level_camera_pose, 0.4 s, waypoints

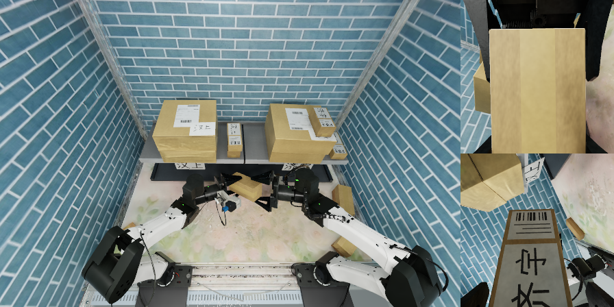R 103 629 349, -94 23 25, 10 89 -44, 91. L 46 641 375, 93 8 36, 8 90 -43, 60. Camera 881, 1 77 64, 100 -2 0
R526657337406523525510589456091 L512660344593508536508590457060

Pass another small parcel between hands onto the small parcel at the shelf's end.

R526656338406522527508590457019 L512661344593509535508590457019
